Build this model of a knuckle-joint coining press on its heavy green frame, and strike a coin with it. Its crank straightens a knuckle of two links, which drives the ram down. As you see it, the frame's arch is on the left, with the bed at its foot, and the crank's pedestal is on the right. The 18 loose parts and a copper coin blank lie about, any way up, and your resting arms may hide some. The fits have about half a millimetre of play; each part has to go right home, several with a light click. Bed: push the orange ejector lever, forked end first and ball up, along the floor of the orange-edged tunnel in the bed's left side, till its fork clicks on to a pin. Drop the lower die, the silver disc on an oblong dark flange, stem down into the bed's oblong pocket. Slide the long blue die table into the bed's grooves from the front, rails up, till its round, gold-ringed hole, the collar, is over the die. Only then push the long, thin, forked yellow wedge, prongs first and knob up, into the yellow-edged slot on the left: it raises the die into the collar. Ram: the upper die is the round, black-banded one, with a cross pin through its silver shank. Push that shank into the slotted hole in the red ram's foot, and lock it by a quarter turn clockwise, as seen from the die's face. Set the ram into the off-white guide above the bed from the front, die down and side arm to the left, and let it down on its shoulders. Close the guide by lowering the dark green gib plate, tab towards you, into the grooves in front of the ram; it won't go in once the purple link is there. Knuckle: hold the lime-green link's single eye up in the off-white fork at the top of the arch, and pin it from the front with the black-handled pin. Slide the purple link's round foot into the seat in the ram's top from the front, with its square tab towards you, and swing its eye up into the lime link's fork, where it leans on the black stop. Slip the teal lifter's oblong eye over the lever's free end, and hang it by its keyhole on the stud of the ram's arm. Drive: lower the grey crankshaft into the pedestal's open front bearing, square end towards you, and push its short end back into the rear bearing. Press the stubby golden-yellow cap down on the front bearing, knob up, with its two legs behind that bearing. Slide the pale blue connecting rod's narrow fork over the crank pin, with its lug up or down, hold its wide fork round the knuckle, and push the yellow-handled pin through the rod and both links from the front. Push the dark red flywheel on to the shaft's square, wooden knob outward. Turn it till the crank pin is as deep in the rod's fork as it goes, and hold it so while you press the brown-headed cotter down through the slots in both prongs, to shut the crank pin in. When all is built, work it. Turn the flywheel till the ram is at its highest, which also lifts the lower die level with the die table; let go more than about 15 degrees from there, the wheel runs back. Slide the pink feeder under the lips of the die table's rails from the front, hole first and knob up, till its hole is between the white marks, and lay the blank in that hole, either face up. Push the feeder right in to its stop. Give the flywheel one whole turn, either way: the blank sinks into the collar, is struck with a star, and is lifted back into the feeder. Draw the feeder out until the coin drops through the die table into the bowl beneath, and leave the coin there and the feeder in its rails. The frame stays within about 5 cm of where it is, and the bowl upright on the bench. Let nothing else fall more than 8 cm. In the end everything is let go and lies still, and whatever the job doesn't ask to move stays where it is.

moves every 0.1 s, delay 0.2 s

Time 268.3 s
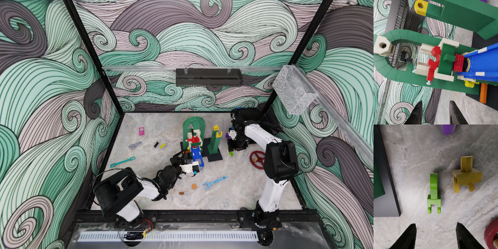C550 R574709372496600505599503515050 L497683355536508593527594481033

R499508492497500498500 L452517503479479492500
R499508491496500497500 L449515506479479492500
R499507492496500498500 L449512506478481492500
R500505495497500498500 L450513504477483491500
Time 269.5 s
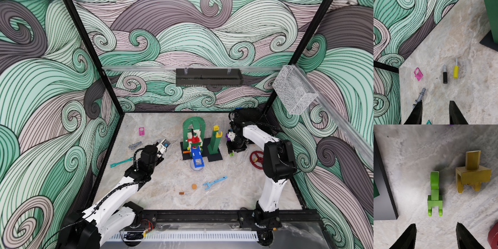C550 R574711371499600503599501515050 L456681360500551586573558465033

L477505478476491483500
L478505477476491483500
L477508475475491483500
L477509473474491483500
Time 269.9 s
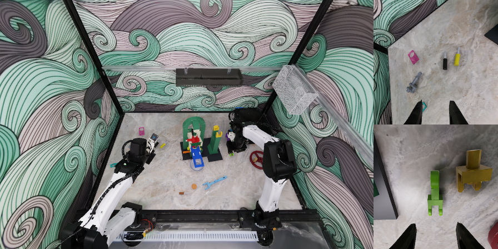C550 R574711371499600503599501515050 L446678358500565576586539467033

L479507467475490484500
L485505464477491485500
L493506466481494488500
L498507467484495490500
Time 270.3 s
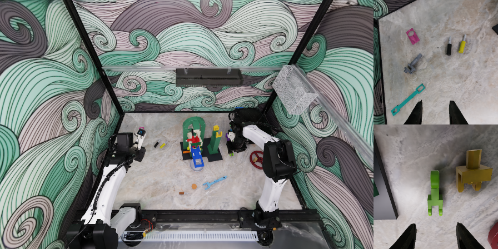C550 R574711371499600503599501515050 L436677354501578563595520475033

L500506469486495491500
L500504471488494492500
L500500474490495493500
L502500479493497495500
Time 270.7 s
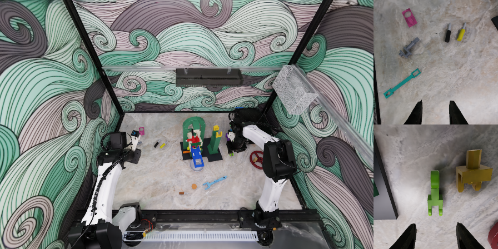C550 R574711371499600503599501515050 L434678347504584554597509479033

L502499480494497496500
L503499480494497496500
L502498480494496496500
L501497480495496496500
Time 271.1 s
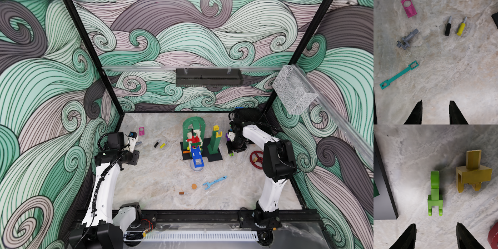C550 R574711371499600503599501515050 L434678344505586551598505483033

L501498481495496496500
L502498483496498497500
L503499486496499497500
L504500488496500498500
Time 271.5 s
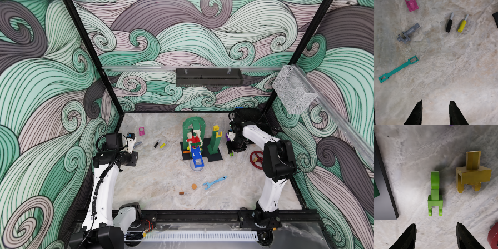C550 R574711371499600503599501515050 L433677342505587549599502487033

L503499489497500498500
L503499490497500498500
L503499490497500499500
L503500492
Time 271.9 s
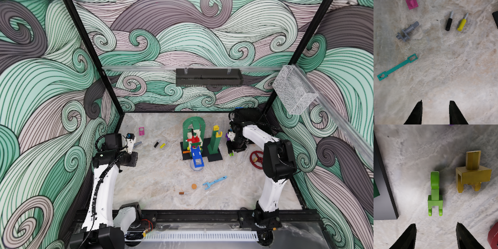C550 R574711371499600503599501515050 L433677341505587548599501487033

L502500494
L501501497
hold
hold
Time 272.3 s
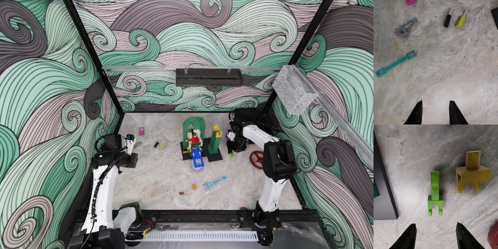C550 R574711371499600503599501515050 L434677339506588547599500487033

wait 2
R501506501
R502511502500501501500
R501515503
R501517502
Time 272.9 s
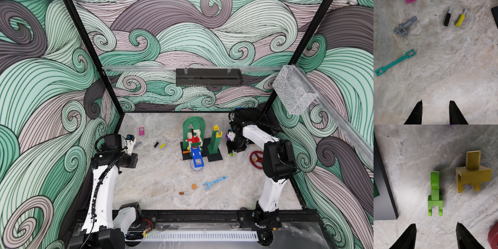C550 R574712371499600503599501515050 L434677339506588546599500487033

R502516501
R502515499
R502514498
R503513498
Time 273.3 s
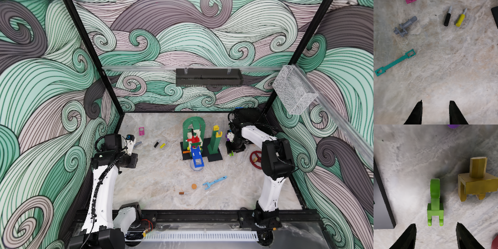C550 R573715372499600503599501515050 L434677339506588546599500487033

R503513497
R503512497
R503512496
R503511496
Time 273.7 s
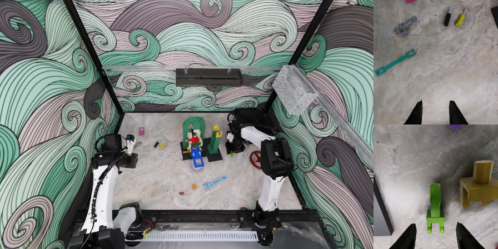C550 R573717373499600503599501515050 L434677339506588546599500487033

R503509496
R503507497
R503506496
R503506496
